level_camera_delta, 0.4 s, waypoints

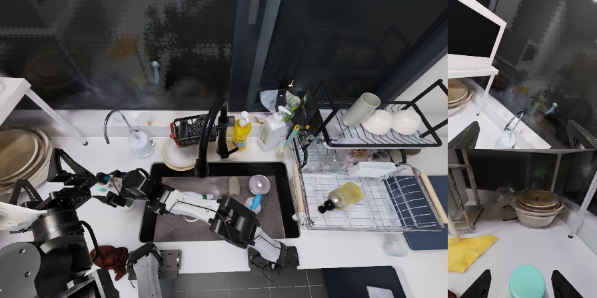R -390 657 215, -98 16 13, 13 -1 99, 65. L -315 337 140, -53 -10 84, 78 -43 45, 95. Camera 1079, 4 87 50, 100 -4 0

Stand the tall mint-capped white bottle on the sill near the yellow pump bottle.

R500500502499501500435
